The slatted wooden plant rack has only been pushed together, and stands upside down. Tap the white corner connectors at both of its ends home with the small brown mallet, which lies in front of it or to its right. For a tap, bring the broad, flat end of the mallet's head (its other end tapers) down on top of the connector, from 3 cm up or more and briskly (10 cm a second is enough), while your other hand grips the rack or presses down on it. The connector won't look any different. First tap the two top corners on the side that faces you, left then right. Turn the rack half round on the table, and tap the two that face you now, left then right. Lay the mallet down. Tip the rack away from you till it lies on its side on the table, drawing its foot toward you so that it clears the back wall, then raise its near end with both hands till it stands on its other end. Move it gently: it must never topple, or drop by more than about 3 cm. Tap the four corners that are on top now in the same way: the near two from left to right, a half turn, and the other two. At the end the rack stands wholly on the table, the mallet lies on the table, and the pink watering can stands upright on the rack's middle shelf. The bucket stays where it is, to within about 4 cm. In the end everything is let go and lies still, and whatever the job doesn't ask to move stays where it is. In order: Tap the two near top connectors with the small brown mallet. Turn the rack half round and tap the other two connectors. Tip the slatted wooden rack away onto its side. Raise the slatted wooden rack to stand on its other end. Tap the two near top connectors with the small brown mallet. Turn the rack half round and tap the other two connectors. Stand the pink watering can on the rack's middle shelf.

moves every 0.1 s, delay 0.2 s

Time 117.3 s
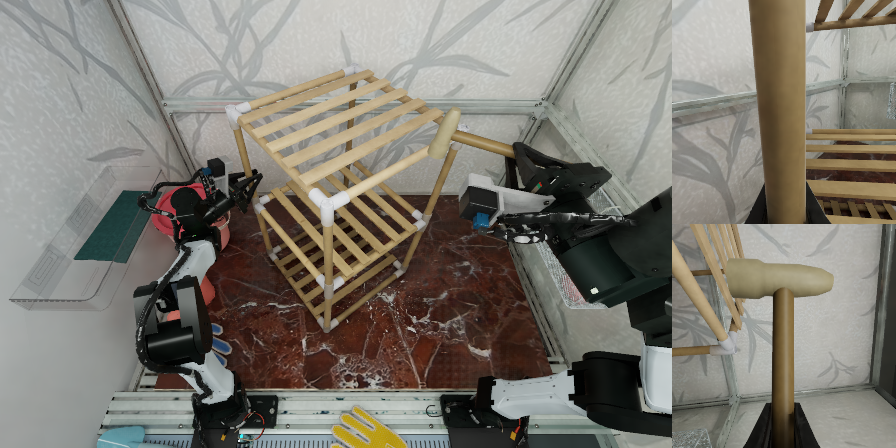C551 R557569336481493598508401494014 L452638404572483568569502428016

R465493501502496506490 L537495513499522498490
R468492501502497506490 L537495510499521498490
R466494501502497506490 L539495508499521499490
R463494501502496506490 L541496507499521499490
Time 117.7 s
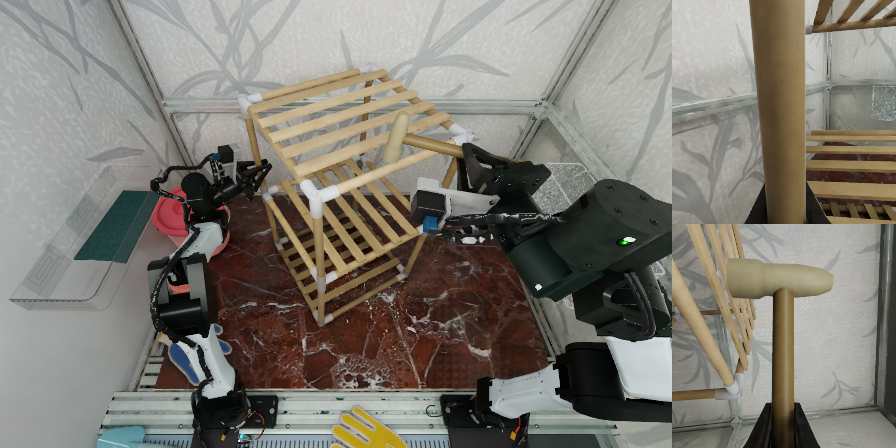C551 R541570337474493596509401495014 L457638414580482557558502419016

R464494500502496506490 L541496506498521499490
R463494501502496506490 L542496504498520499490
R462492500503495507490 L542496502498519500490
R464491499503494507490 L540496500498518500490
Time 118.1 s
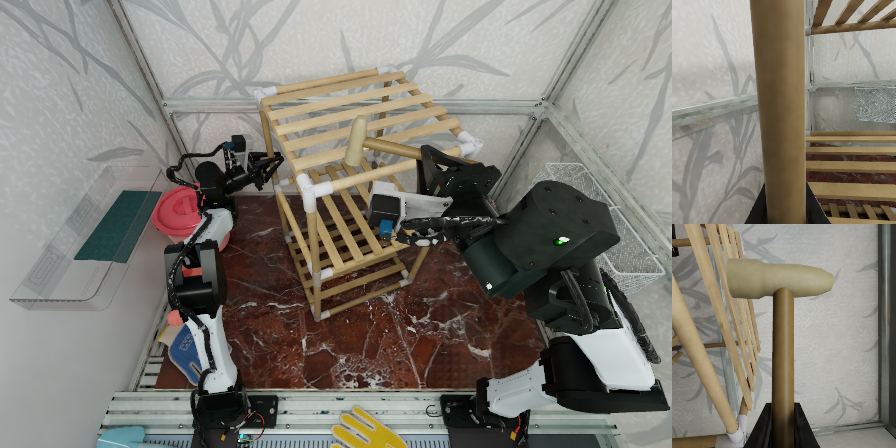C551 R528571338470492595510401495014 L465638421588481544546502411016

R477490498503496506490 L532497495498515500490
R481489498503496506490 L530497493498514500490
R485488498503497506490 L528497492498512500490
R484487498503496506490 L528496493498512500490
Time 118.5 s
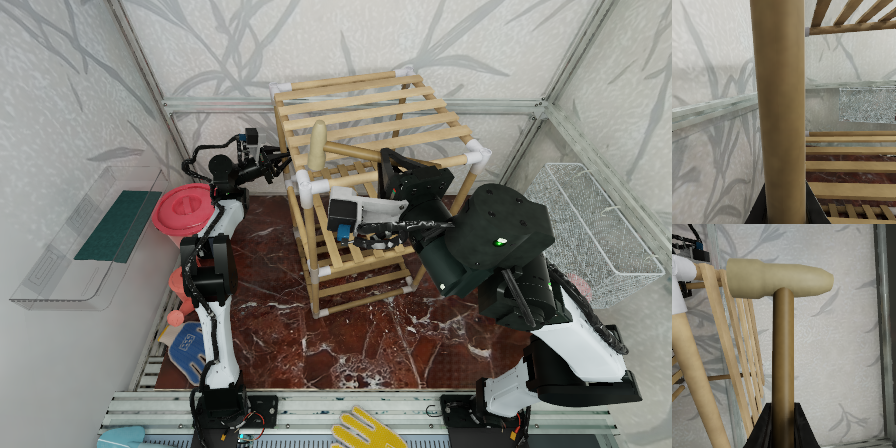C551 R515573338465491593511401495014 L473638424592481534535502406016

R484490498502497504490 L527497492498511500490
R488492499502497503490 L523497491498510500490
R491494499502498503490 L522497491498509500490
R494496499502498503490 L522497491498509500490
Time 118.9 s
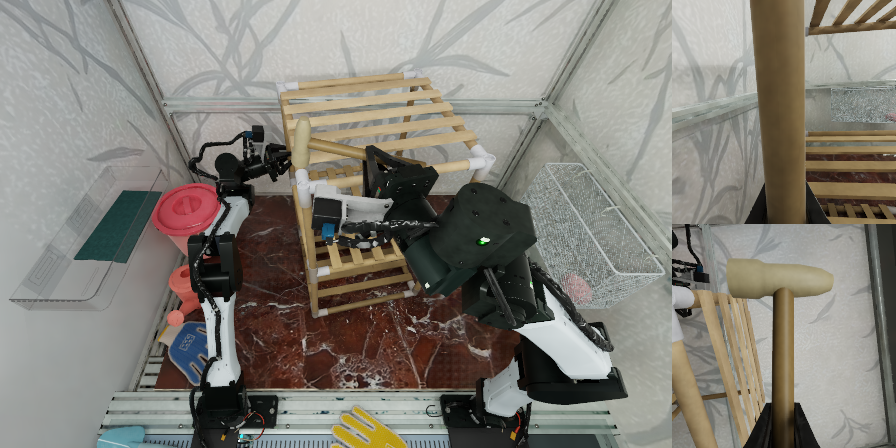C551 R510572338463489592515401494014 L476638425594481528529502404016

R493497499502499503490 L522497492498509500490
R491500499 L522497492498509500490
R492499498501498502490 L522497492498508500490
R492499499 L522497491498508500490
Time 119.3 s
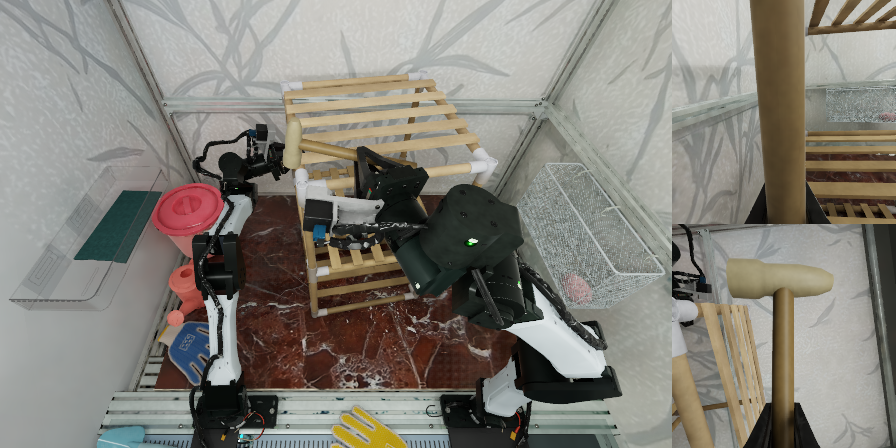C551 R507572338461488591516401494014 L479638426595481524525502403016

R494498500 L520497491498507500490
R495499500 L519497491498507500490
R495499500 L517497490498506500490
R496498500 L516497490498505500490
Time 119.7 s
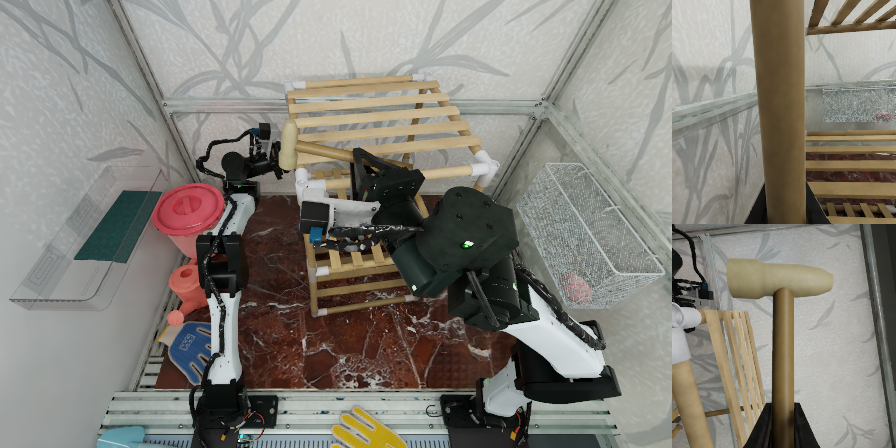C551 R506572338460488591516401494014 L481638426596481522523502403016

R497498500 L516497490498505500490
R497498500 L516497490498505500490
R498498500 L515497491498505500490
R498498500 L511497493498504499490
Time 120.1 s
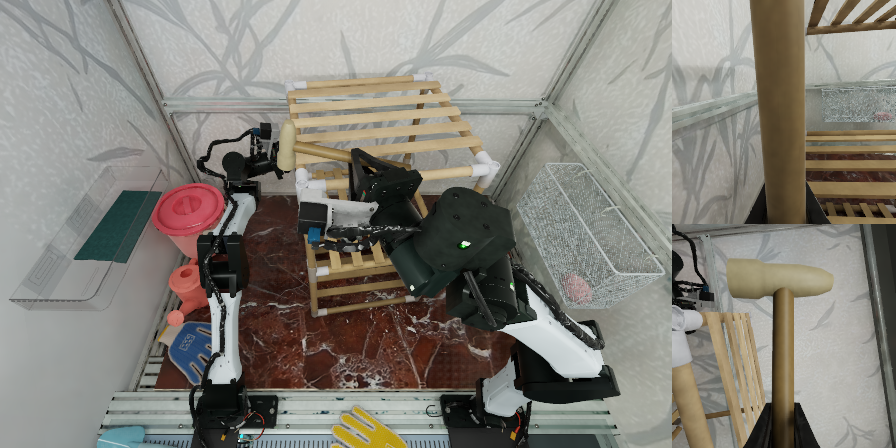C551 R506573338460488591516402494014 L481638426596481521522502402016

L505497496
L498497500
L493498504
R503498499 L492498505499497499490
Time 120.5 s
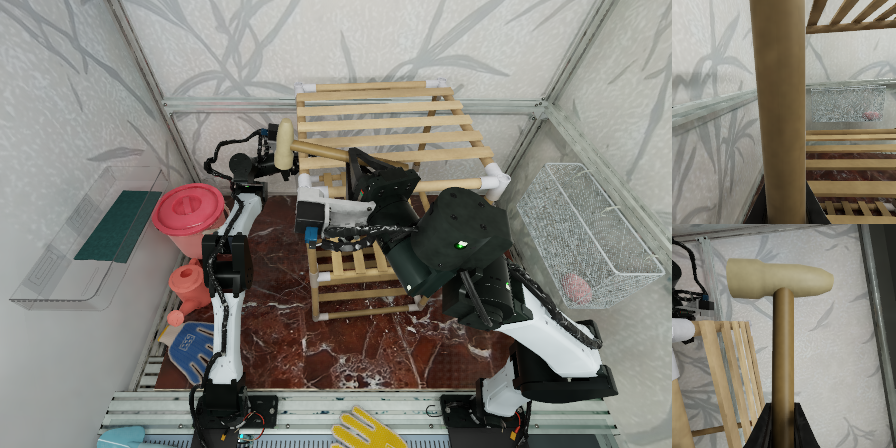C551 R505573338460487591517402494014 L487638423597482515515502401016

R503498499 L492498506499497499490
R503498499 L493498506499497498490
R503498499 L494498505499497498490
R503498500 L496498504
R503498500 L496498504
R503498500 L497498504
R503498500 L497498504
R514497499500501498490 L498499502499499499490
R525495499500502497490 L500500501500500500490
R525496499499502497490
R520497499
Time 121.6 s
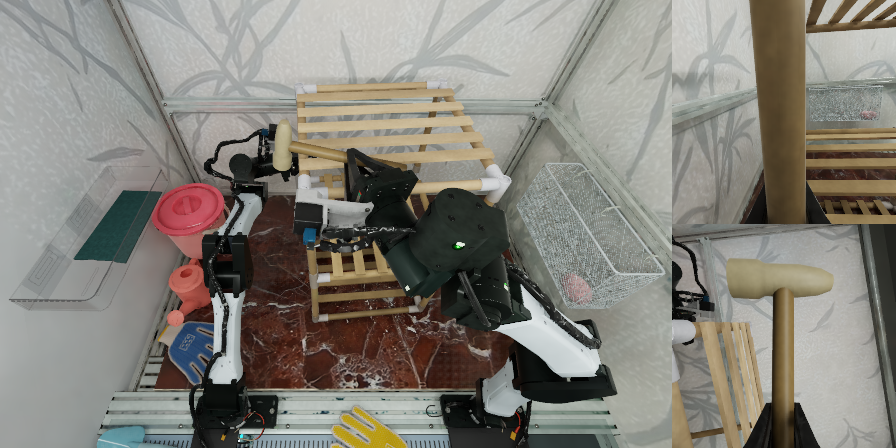C551 R505572338460487591516402493014 L487638422597483514514502401016

R511501500
R503505502499501497490
R500540504494502476490
R499573504490502456490
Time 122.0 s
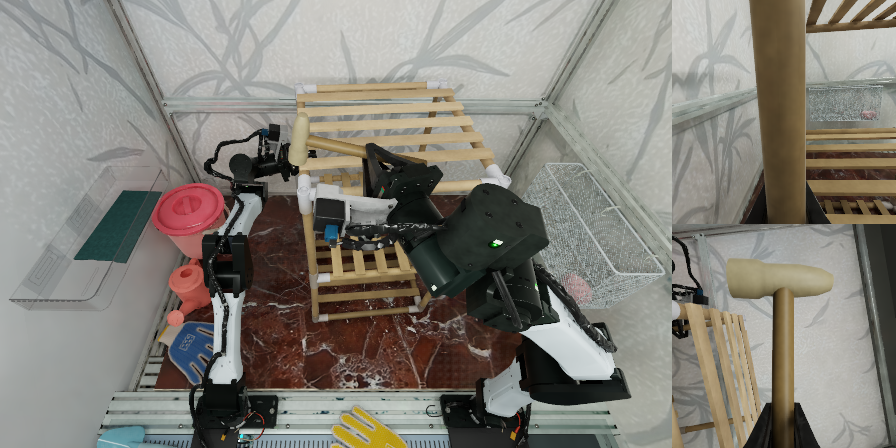C551 R510569337460486591517402493014 L487638422597483514514502401016

R500572502490501457490
R503558501492501465490
R505498501501501501490
R503457502507502526490
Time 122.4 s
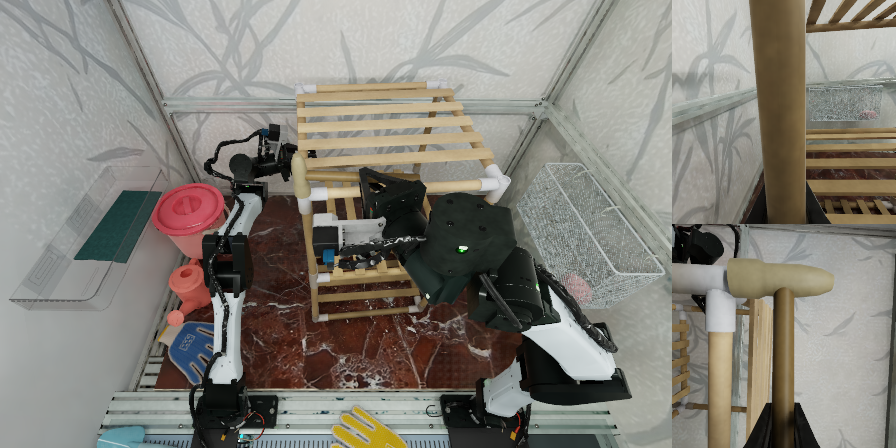C551 R510580337458501591495400499014 L487638422598483514514502401016

R514460503507504525490
R528465503505506521490
R549482504501509511490
R567489505500512505490
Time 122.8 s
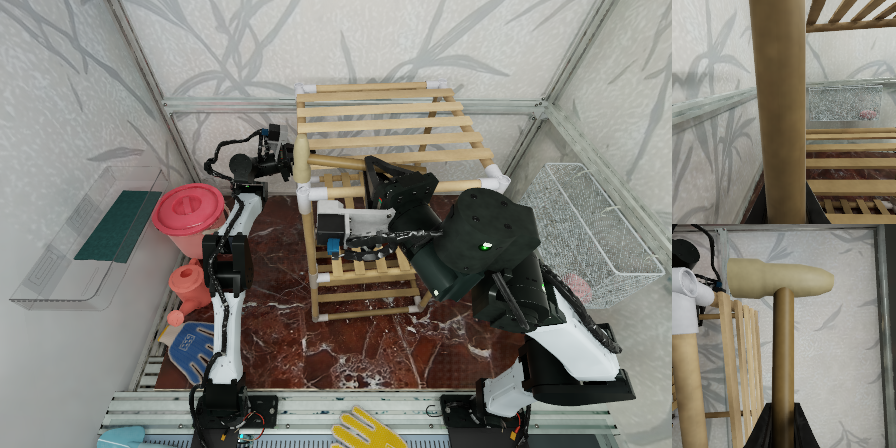C551 R511574336458492591508400495014 L487638422598483514514502401016

R578493505499515503490
R580498504498515501490
R575504504498515499490
R568511505497515496490
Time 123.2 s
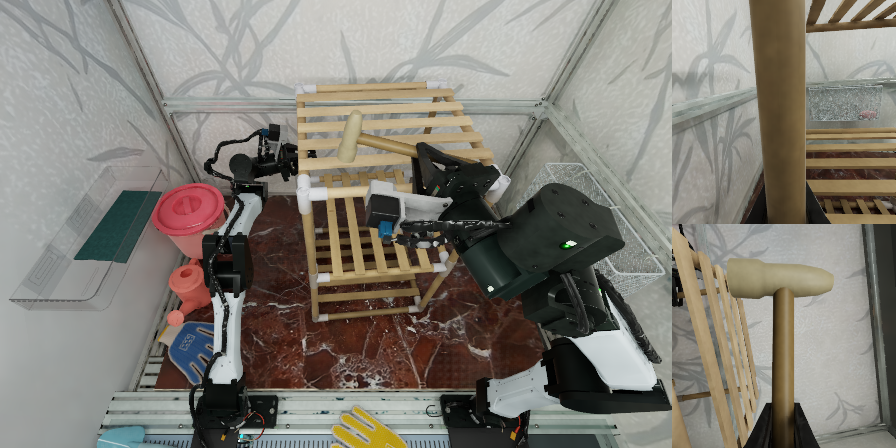C551 R531568336468488594516402493014 L487638422598483514514502401016

R563515504497515495490
R562514503498515495490
R562514501498515495490
R564512498498516495490
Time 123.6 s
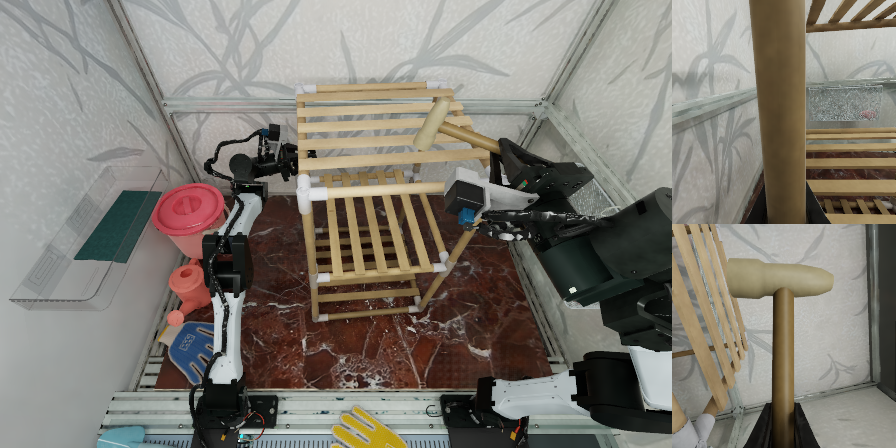C551 R559568336484487598517402490014 L487638422598483514514502401016

R554511495499513496490
R544512494498511495490
R533511493498508496490
R522512497497507495490
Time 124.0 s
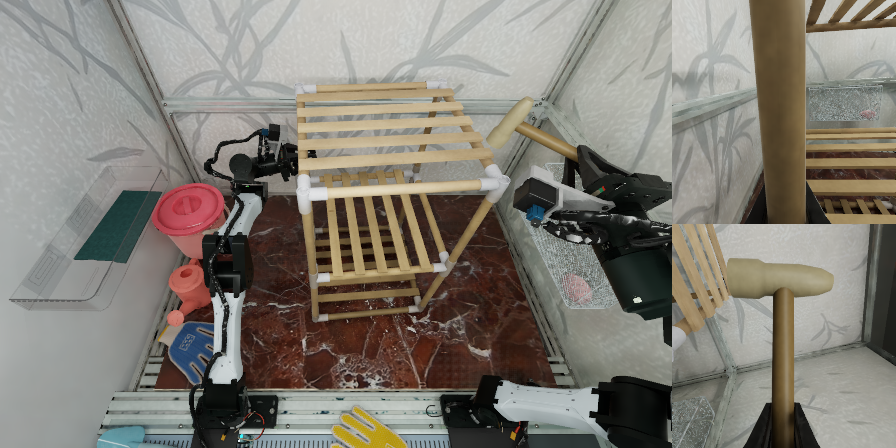C551 R581568333502485599517403485014 L487638422598483514514502401016

R508511500497503496490
R501509502497500497490
R494508504498498498490
R493507505498499498490
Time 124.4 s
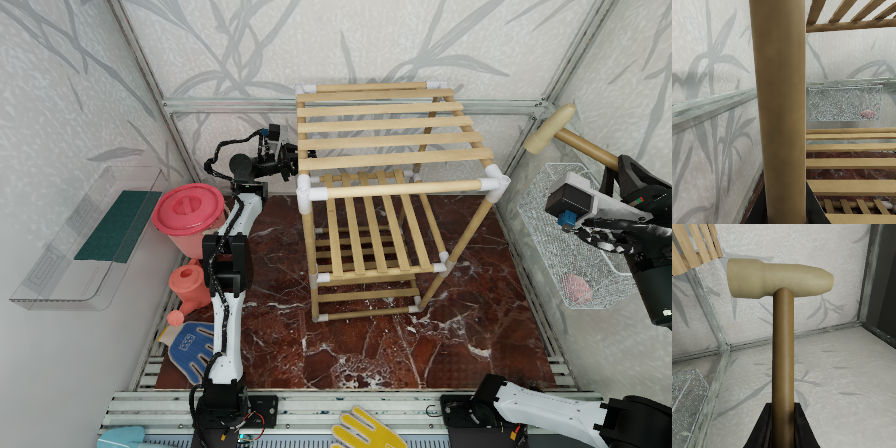C551 R591569330510485598514402484014 L487638422598483514514502401016

R494506504
R496504503
R498503502
R500502501
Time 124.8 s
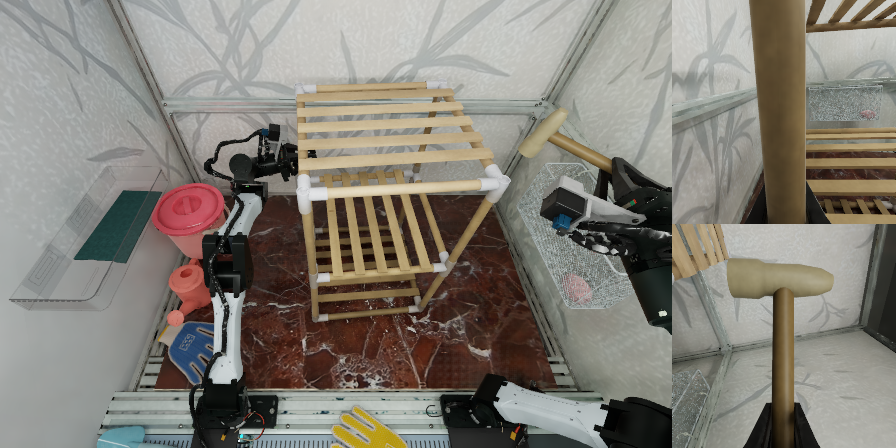C551 R590570330509486599512402485014 L487638422598483514514502401016

hold
R502499500
R502498499
R502498499
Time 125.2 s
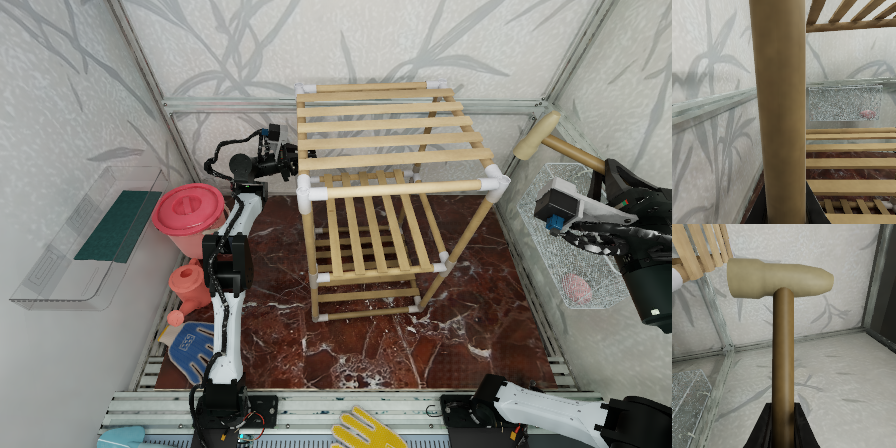C551 R589571331509487599511402486014 L487638422598483514514502401016

R501498499
hold
hold
hold
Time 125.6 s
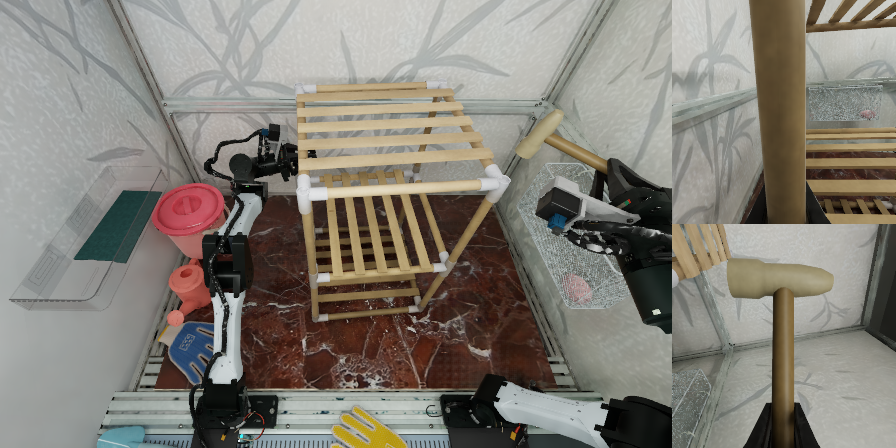C551 R590571331510487599512402486014 L487638422598483514514502401016

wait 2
R497500503
R495500507
R495500506
R493501506
R491537506484498483490
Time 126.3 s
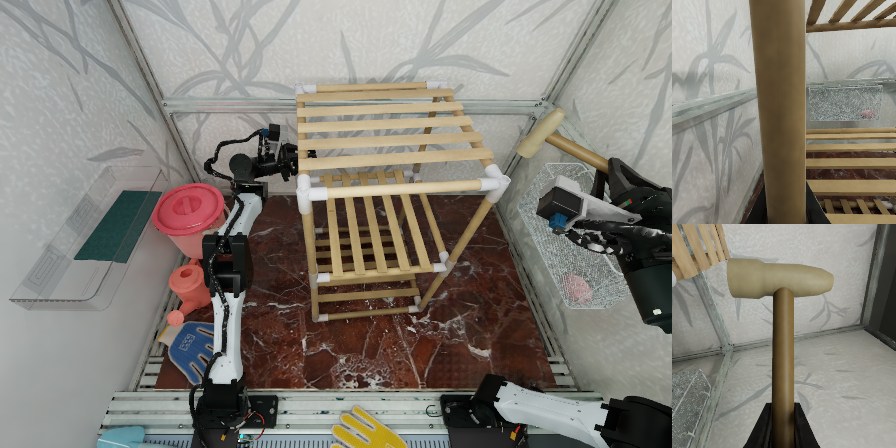C551 R590571331511486598512402485014 L487638422598483514514502401016

R491574507468499466490
R492576506468499465490
R495563503473499471490
R496503502498499498490
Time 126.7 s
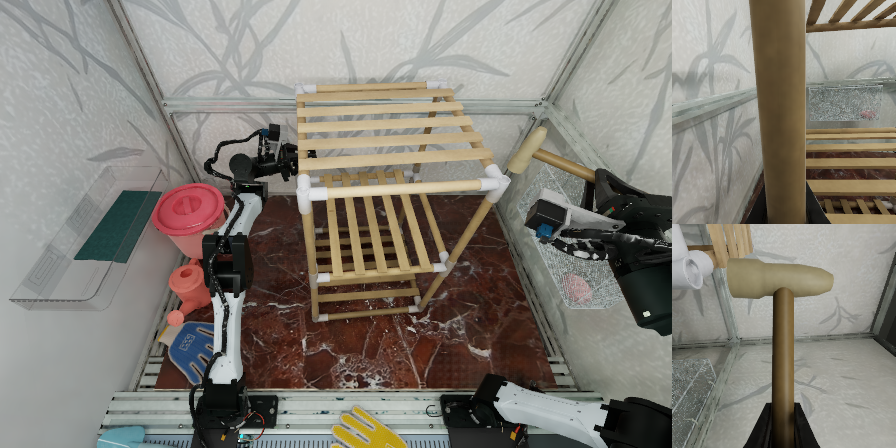C551 R589578332510497599500400497014 L487638422598483514514502401016

R496461503516499516490
R504469507514502518490
R513480509510504518490
R515512513501507517490
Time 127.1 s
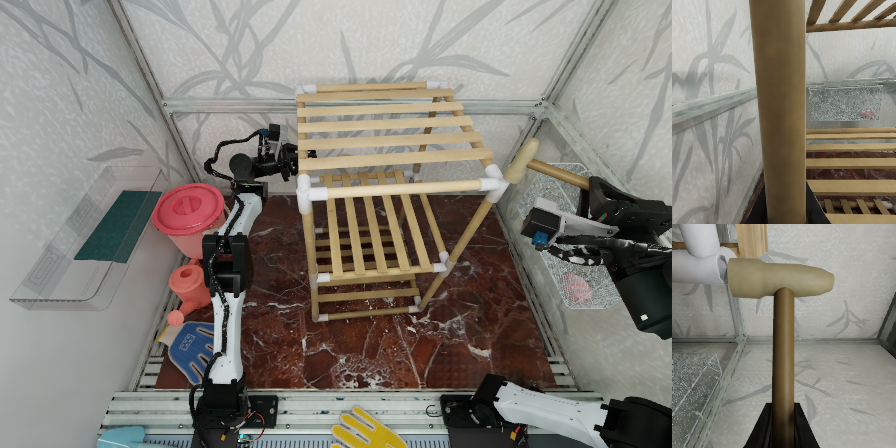C551 R590577331510496599502400496014 L487638422598483514514502401016

R507535518495504518490
R499554521492503520490
R504559519492507523490
R508563514492508524490
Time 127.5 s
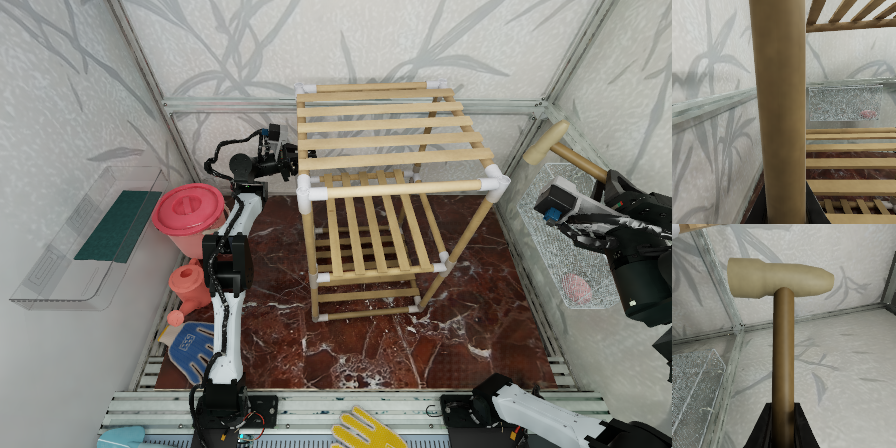C551 R597583336524498597519402493014 L487638422598483514514502401016

R513564510493510526490
R513566508493509527490
R508567507492505527490
R504567508491503528490
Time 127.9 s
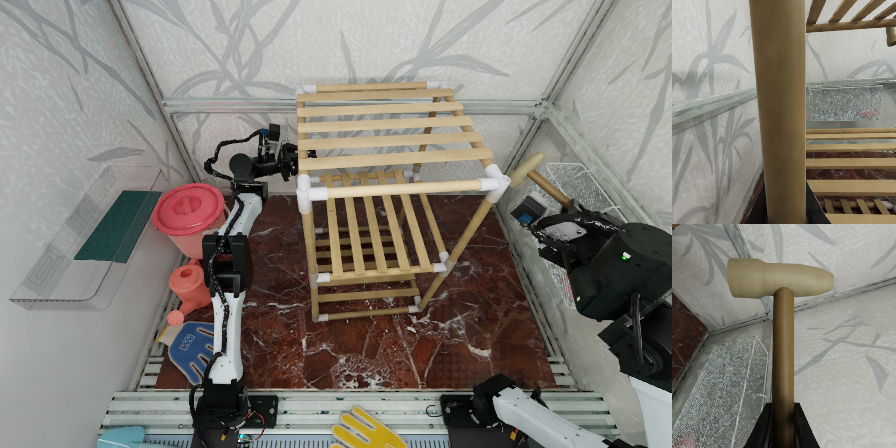C551 R599602340532512594535406500014 L487638422598483514514502401016

R501568509490501528490
R497570511489501528490
R495572512488501528490
R494572514488502528490
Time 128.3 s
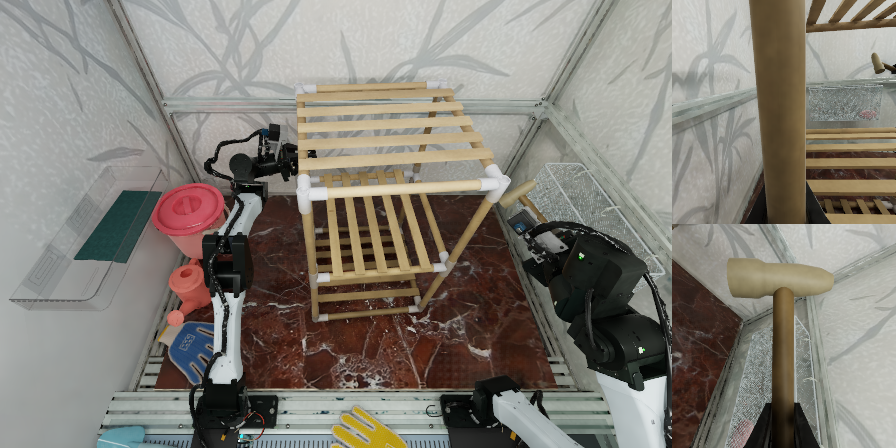C551 R603626342534531589559419505014 L487638422598483514514502401016

R495571514489504527490
R494570515490505526490
R493567517491506526490
R494566519492507525490
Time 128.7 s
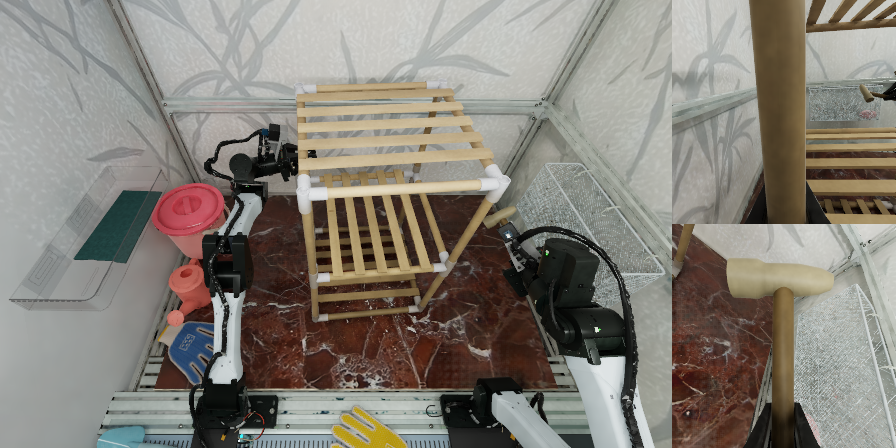C551 R603647346529549582575435512014 L487638422598483514514502401016

R494566520492508525490
R494566520493508525490
R494565519493508525490
R494562518493508525490
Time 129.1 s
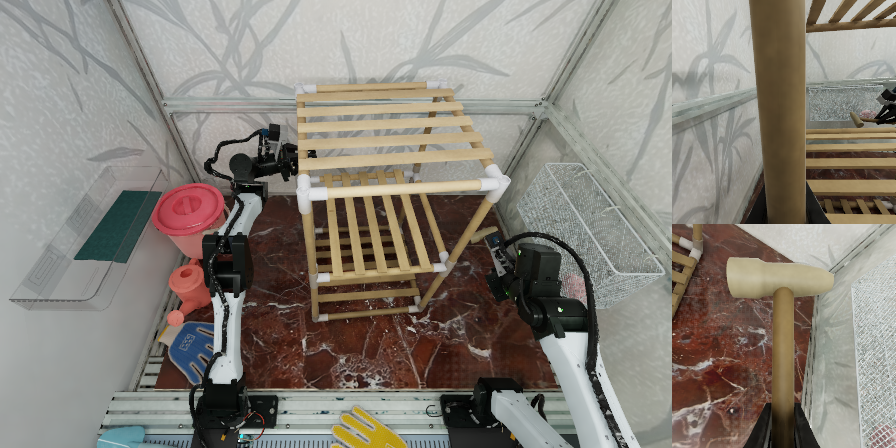C551 R602671351522565573588454514014 L487638422598483514514502401016

R493561518493508525490
R492558516493509526490
R492558515493509526490
R493554511493508523490
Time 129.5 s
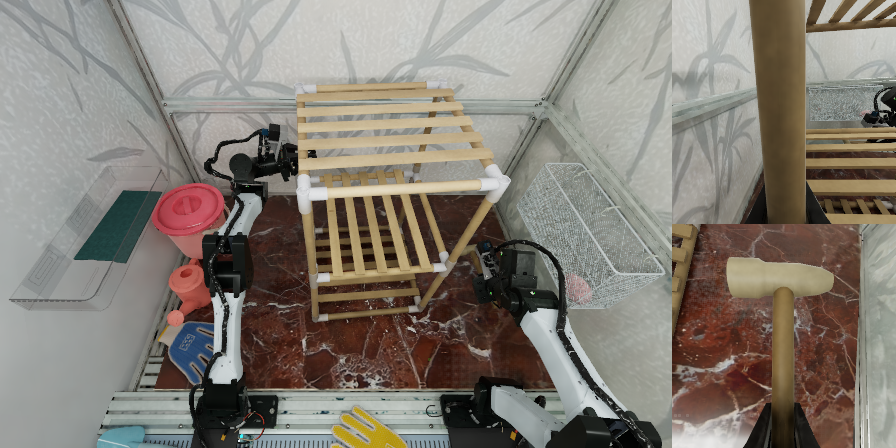C551 R601694355513578561597476510014 L487638422598483514514502401016

R493550508494507520490
R494541505497505516490
R495535504499504512490
R496521503501502508490
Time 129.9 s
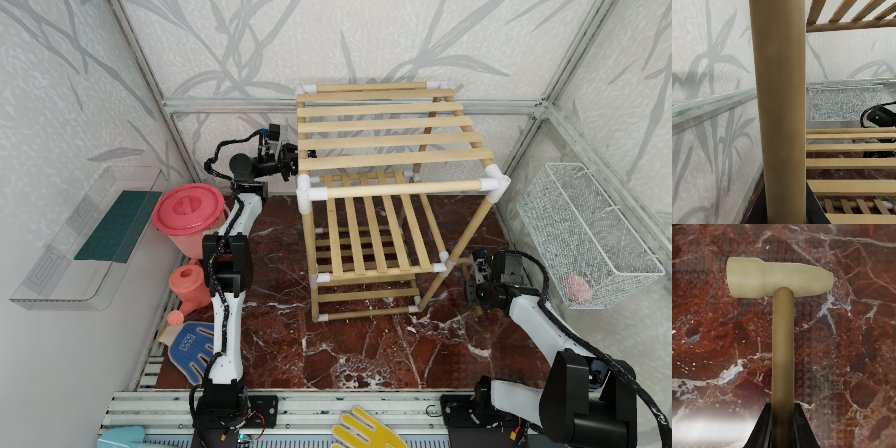C551 R600713357502585552600496503014 L487638422598483514514502401016

R497510503501501506490
R498502502501501504490
R498502500500501504490
R498504497498501504490
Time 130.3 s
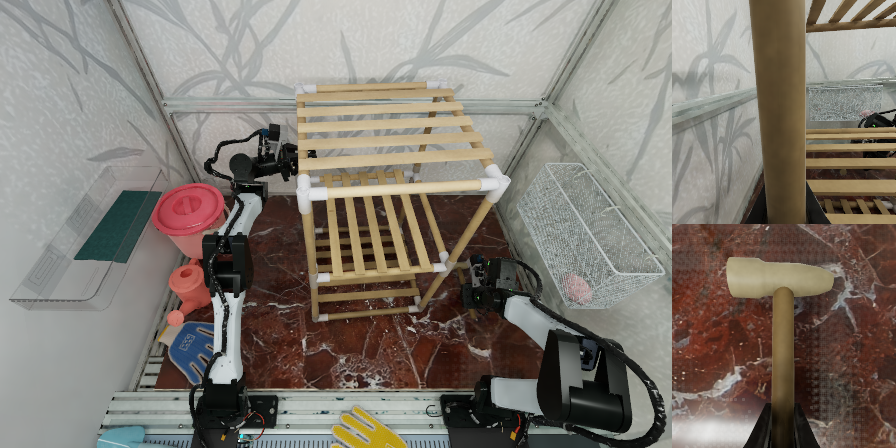C551 R599719358498585553600502501014 L487638422598483514514502401016

R498505496498501504490
R499505496498501503490
R499505496498500502490
R499504496
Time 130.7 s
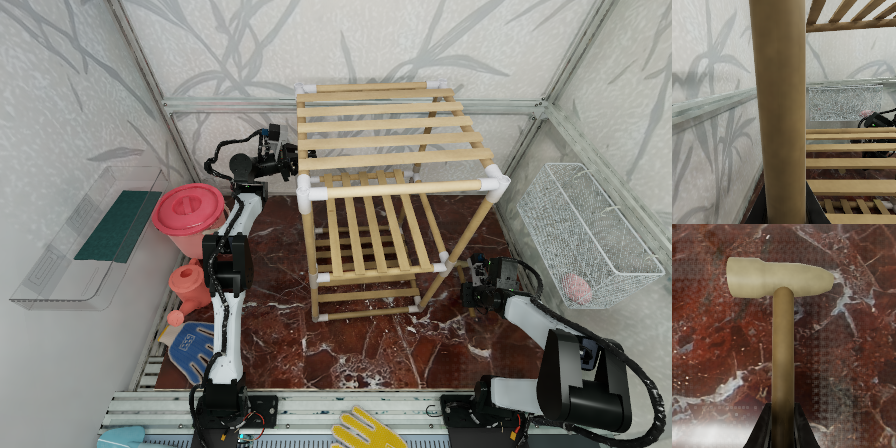C551 R599719359497584554600503501014 L487638422598483514514502401016

R499503497
R500502497
R500501498
R500501498
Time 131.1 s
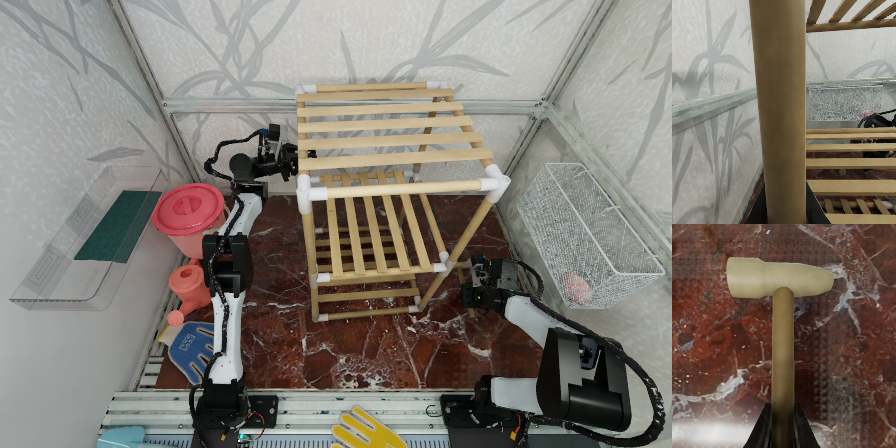C551 R599719359495584553600505501014 L487638422598483514514502401016

R500501498
hold
R500511499499500498490
R501520499500500497490
R502524500501500496490
R504519505503501495490
R505508509504501495490
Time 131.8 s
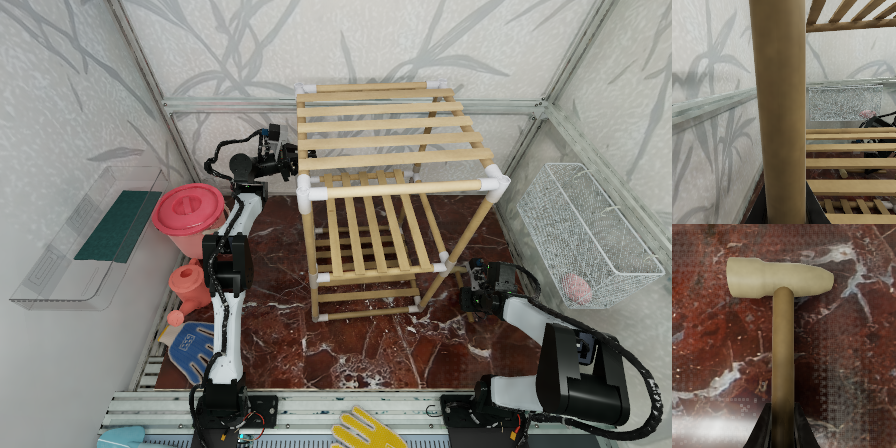C551 R599724356495586550600506500014 L487638422598483514514502401016

R503507505502501496490
R502508501501501496527 L500500500500500500540
R502508499500500496527 L500500500500500500540
R502507498499501497520 L500501498501500501540
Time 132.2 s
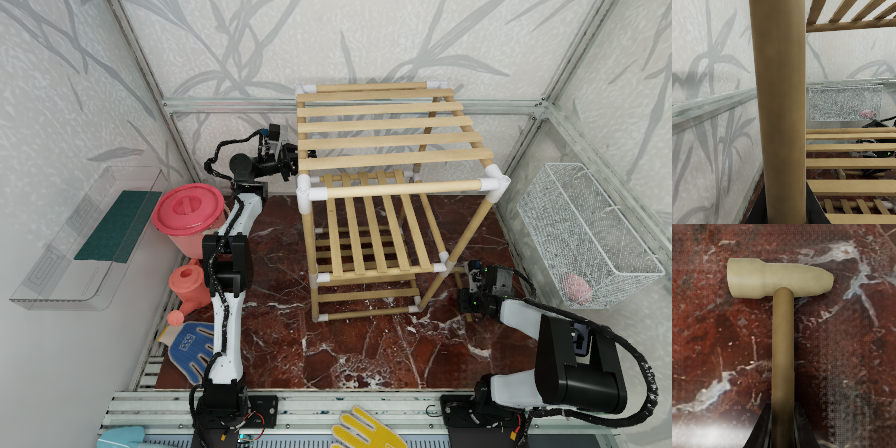C551 R599726359496584554600504500019 L487638423597482515515500401025

R502508495497501497500 L502504494504503504515
R502508495496501498500 L502505492504503505508
R502508494496501498500 L502505492504504505500
R501507494496501498500 L502505492504503504500
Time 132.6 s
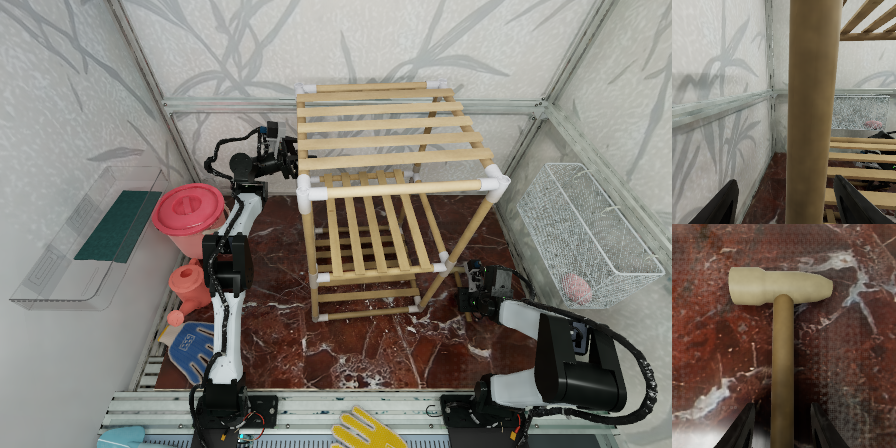C551 R599726359497583556600503501040 L486637424596479518518497402066

R500507493496500499500 L501505494503503503500
R500507493496500499500 L501504496502502502500
R500503493496500500500 L493504496500498501500
R500499493496500500500 L485505496499494500500
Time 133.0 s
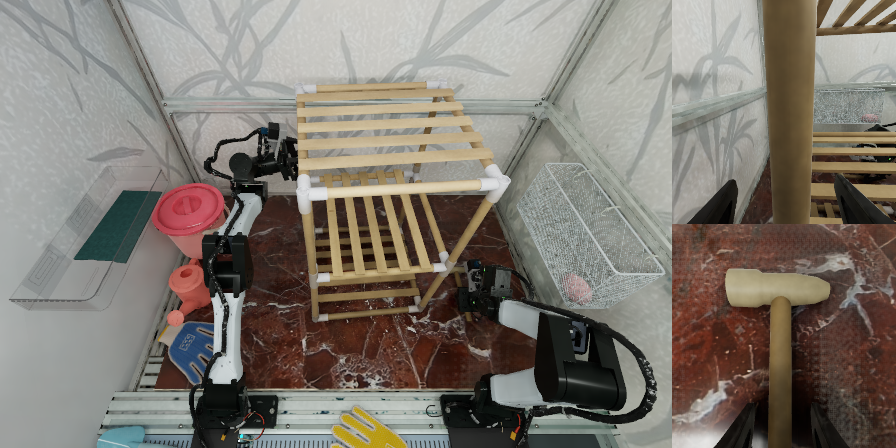C551 R600726360498583556600502500040 L487637423597482515515500401067

R500492493496500500500 L470506493498488499500
R500486493496500500500 L457504492499483499500
R500479494 L454503493498481496500
R500473500 L456503495498481494500
